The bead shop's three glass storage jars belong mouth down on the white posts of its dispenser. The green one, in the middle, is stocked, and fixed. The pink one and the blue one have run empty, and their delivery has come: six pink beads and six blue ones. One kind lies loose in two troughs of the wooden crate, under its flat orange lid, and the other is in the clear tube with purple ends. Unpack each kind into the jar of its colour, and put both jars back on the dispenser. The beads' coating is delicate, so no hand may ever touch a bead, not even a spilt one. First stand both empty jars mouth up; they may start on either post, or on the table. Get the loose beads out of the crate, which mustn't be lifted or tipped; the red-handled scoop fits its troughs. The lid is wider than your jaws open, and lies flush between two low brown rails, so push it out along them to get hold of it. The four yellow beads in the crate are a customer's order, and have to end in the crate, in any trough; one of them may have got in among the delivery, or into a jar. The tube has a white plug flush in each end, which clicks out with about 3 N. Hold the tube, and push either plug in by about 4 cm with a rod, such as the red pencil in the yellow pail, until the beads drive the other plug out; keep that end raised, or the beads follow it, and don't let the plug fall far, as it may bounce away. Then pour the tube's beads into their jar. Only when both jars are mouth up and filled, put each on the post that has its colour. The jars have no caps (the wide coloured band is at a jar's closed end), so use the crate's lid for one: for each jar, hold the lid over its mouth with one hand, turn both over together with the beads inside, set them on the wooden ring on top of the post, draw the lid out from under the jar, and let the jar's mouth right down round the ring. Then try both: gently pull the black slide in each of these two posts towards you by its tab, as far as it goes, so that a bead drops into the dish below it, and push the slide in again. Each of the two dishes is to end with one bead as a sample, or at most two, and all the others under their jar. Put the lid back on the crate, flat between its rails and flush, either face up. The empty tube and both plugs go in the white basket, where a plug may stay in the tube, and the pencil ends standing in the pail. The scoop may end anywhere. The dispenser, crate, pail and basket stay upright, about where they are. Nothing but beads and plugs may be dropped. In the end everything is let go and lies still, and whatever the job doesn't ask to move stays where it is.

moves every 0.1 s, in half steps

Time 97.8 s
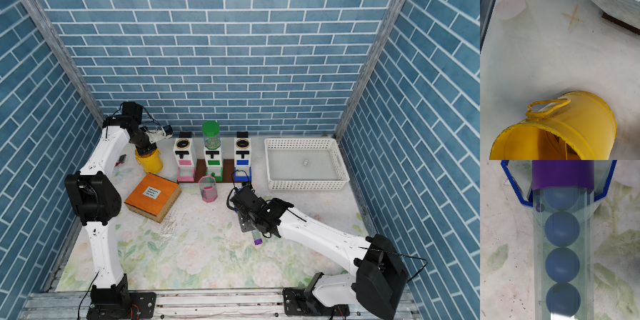C551 R512691340487588546596499527025 L412682411505589545544539419007

hold
L499496502
L499496502
L499496502
L499496502
L499496502
L499496502
hold
L499496502
L499496502
hold
L499496502
L499496502
L499496502
L499496502
R502502496496498498490 L500498500502500501535
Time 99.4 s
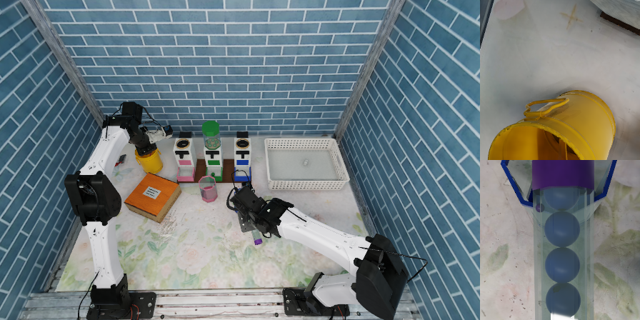C551 R512691340487588546596499528025 L412683411505589545544539419012

R502506490491496496490 L501498498500500500535
R502506490486496497490 L501494492497500501524
R499504491481496494490 L500490485
R496500494478496495490 L499474476
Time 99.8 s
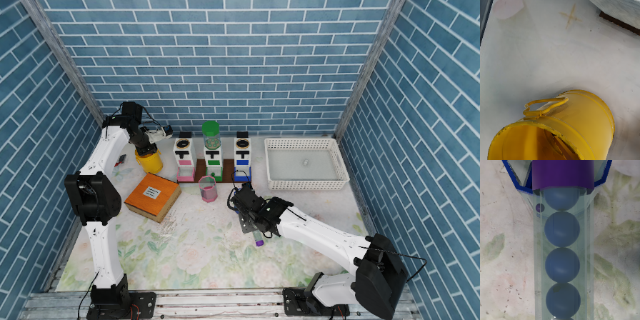C551 R513692339489590543596498529025 L412682411505589545544538419040

R494498498476498495490 L499460470
R496500494474498494490 L498440467
R499500493474498494490 L498422469504500502500
R499502491478496495490 L497426475506500500500
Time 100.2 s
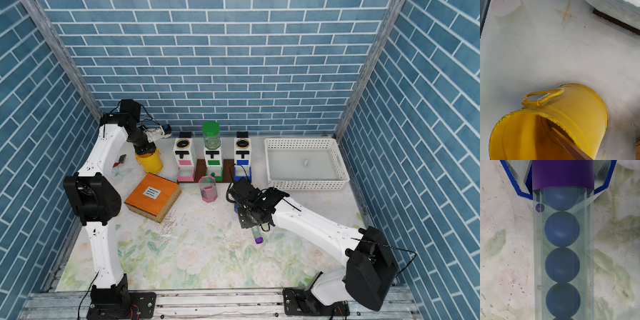C551 R513690340491593535596498528025 L412678409505590544544537418040

R499500491478496495490 L497442475506500500500
R499500491476496495490 L496454477
R496496494474498494490 L499464482
R497496492473498493490 L500470485
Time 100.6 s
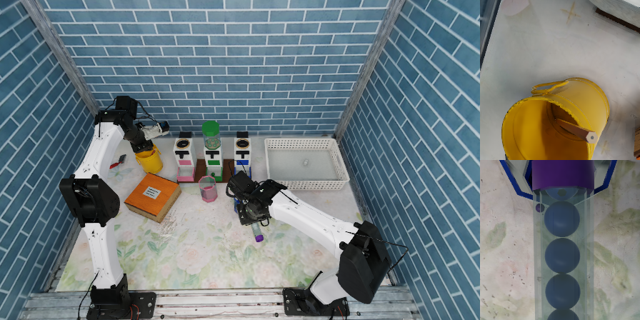C551 R512689340493596528596499529025 L412674408505589545544538419040

R499496491473498493490 L501474487
R503498488471498492490 L501478487
R503498488471498492490 L501476487
R501498487469498492490 L501478487
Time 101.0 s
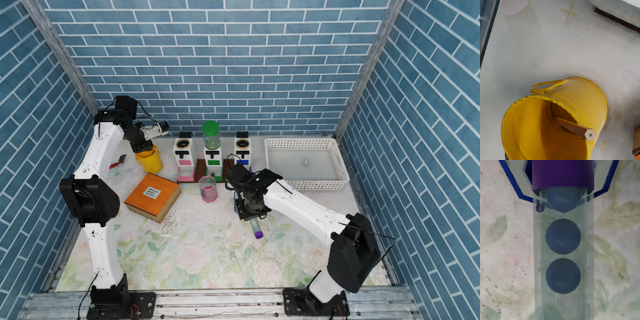C551 R512687341496598519596498529025 L412674407505589545544538419040

R501498487469498492490 L502478490
R503498488469498492490 L501482492
R502500490473498493490 L500494496
R501500492474500494490 L501504498
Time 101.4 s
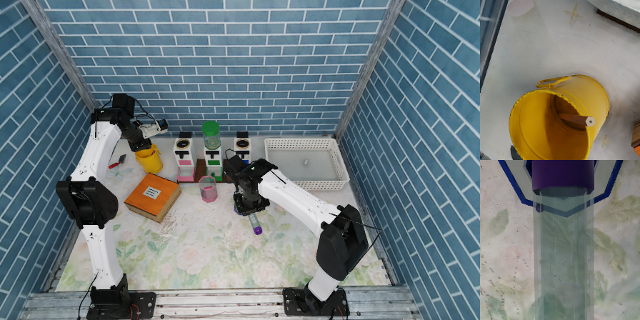C551 R511685342498599512596498529025 L412670406504588546544540420040

R500504489478500495490 L500506500
R499504491480500496490 L500506500
R499506491482500497490 L502506501
R499506491484500498490 L499506502
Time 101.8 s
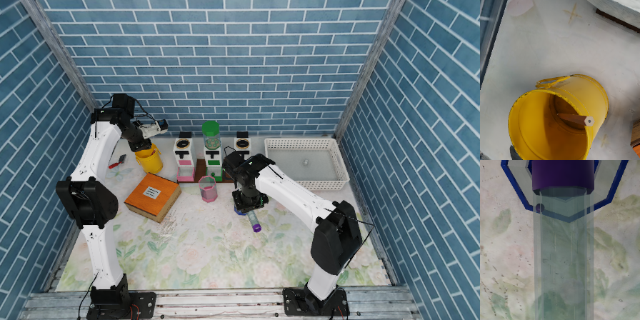C551 R511685344499600508596499529025 L412670406504589546544540419040

R500508489486500498490 L500506500
R503508488487500499490 L502506501
R502508490488500497490 L502506501
R502508490488500497490 L502506501
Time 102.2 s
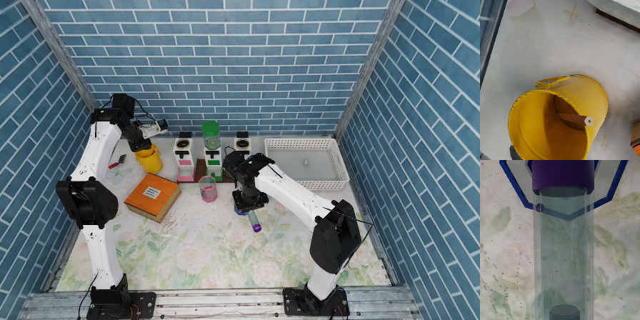C551 R511685343499600506596499529025 L412670406504589546544540419040

R499506491490500498490 L499506502
R500504494494500500490 L499504502
R500500496 L501504503
L501504503
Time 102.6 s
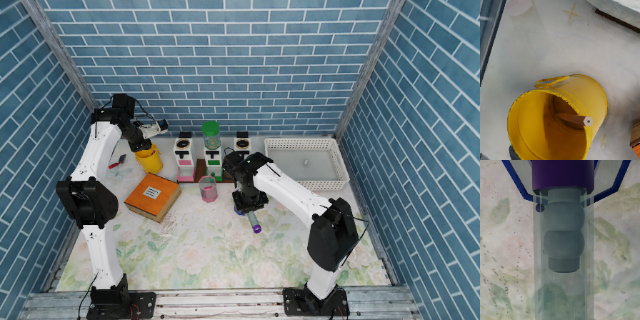C551 R511686342500600502596499529025 L412670406505589546544540419040

L499504502
hold
L499504502
L499504502
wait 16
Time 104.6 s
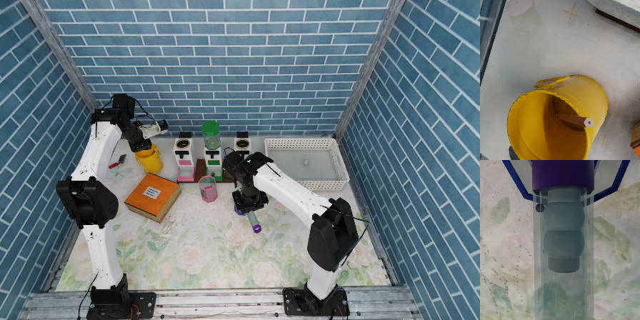C551 R511685342500600502596499529025 L412671406505589546544539419040

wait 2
R504492495498498499490 L499506491497492497500
R508482490495496496490 L496510483494484493500
R507468509500498500490 L491520464487472488489
R508460529505498504490 L484516450486464488489
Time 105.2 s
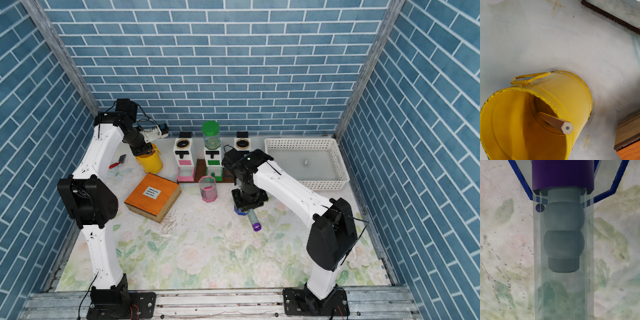C551 R510683343499600503596500529025 L411676404505591541548534419036

R525472551508502507490 L480508442486460488483
R540488566509506506490 L479490440489460489488
R541502564505506504490 L482474448495464491494
R539508568507504503490 L484476448494466493490
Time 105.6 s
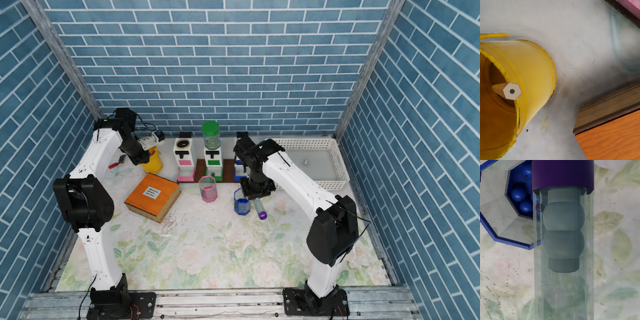C551 R517680353497600506597502524025 L409684395504595530564520426017

R535508573509502504490 L485484446494466493490
R538508580513502505490 L484492444490466494494
R527504561511500505490 L487484458495474496500
R526504563511500505490 L485480462496474498500
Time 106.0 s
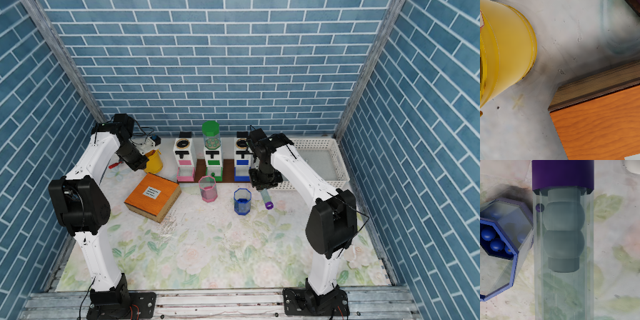C551 R523682363496599509598502521025 L407687389504597524573513433008

R527504565511500505490 L487484453493472497500
R535506579513502505490 L485488446491468496500
R529506561511502505490 L487482458494476500500
R530506564512500503490 L488484456494476500491
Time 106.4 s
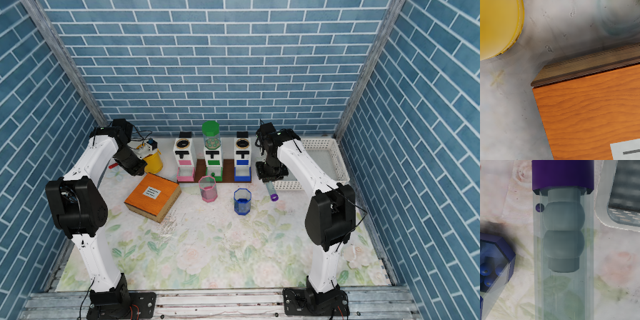C551 R528684372495599513598503518025 L405691384504598518581507442008

R530504569512498503490 L486486455494474500491
R536504582514498503490 L483492446490470498500
R546508588516498502490 L481494451491472501500
R547510586516498502490 L482494458493474501500
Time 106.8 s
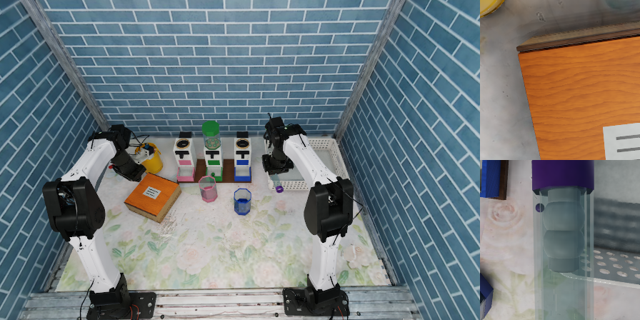C551 R535686384494598518599503517025 L403695378504599511588502452000

R543508586516496502490 L485494462495476502500
R539506589516494502490 L488494471498482504500
R538506591517494500490 L489492480503486503500
R539506589519494501490 L490490487505490504500
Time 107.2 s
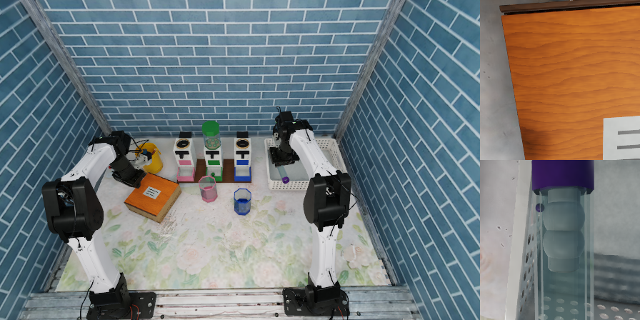C551 R542688397494597523599502517025 L402699374504600506591499458000

R526502564514494502490 L490482492507492505500
R525504566517494500490 L493484495507494505500
R526504573519494501490 L495486496507494505500
R530508590523494501490 L495490496505496504500
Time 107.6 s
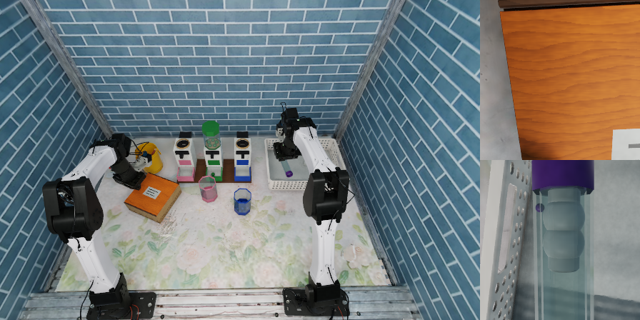C551 R547690406494596529598501519025 L402702373504600507591499459000

R529508577522496500490 L493486495505496504500
R528526570520496499490 L494490493505496504500
R524540564518496499490 L496498490502496505500
R518536557517496500490 L496502490500496504500
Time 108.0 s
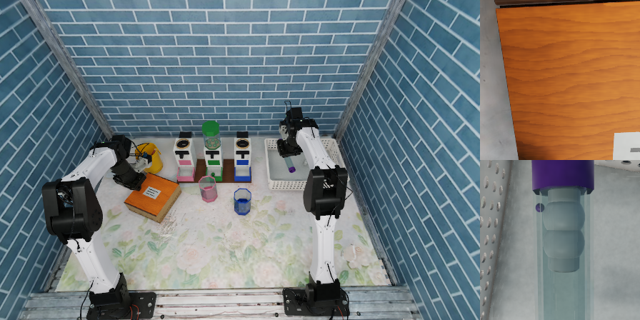C551 R551695415494593535598499520025 L402703373504600508591499459000

R513558538511496500490 L495506487498496504500
R510566519506498500490 L495508485497496503500
R504564512 L495510485496496505500
R501552513506498502490 L495510485494496504500
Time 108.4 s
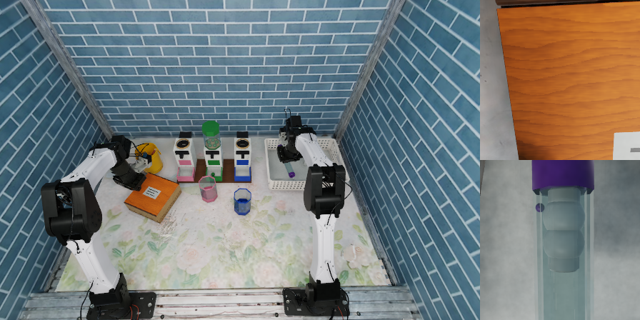C551 R553705415495594534598498520025 L402703373504599509591500460000

R501538518507498503490 L495510485494496504500
R502536516506498502490 L495510485494496504500
R503536510 L495510485494496504500
R504536506 L495510485494496504500
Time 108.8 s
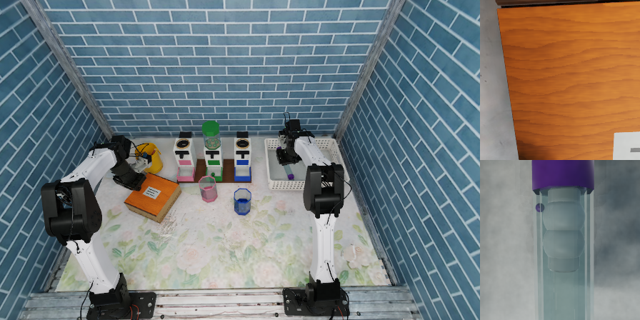C551 R552710416494594534598498521025 L402703373504599509591500460000

R504528506 L495510485494496504500
R504524506 L495510485494496504500
R504522506504500502490 L495510485494496504500
R505524504 L495510485494496504500
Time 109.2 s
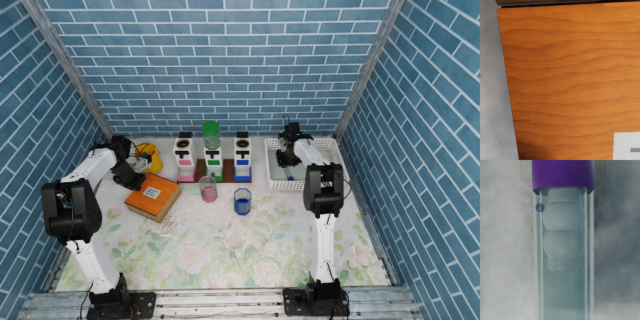C551 R552712415494594534598498521025 L402703373504599510591500460000

R503524503500500500490 L495510485494496504500
R505520504 L495510485494496504500
R505516504 L495510485494496504500
R504510506 L495510485494496504500
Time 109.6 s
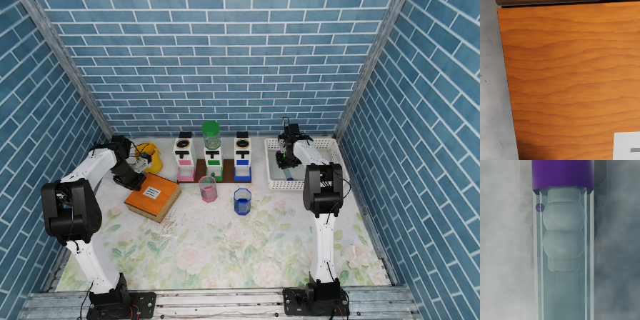C551 R552715415494594533598498521025 L402703373504599510591500460000

R504506506 L495510485494496504500
R504506506 L495510485494496504500
R504506506 L495510485494496504500
R503508503 L495510485494496504500
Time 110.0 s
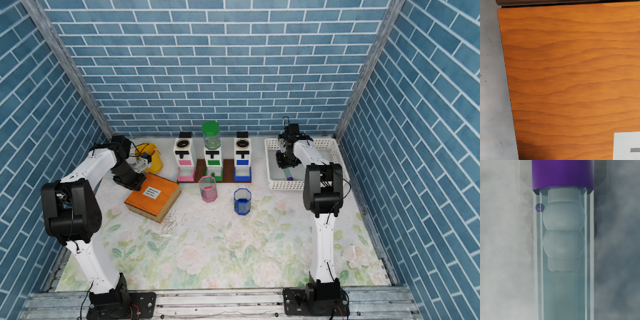C551 R553715416494594534598498521025 L402703373504599510591500460000

R503508499 L495510485492496503500
R501506498 L495510485492496503500
L495510485494496504500
L495510485494496504500
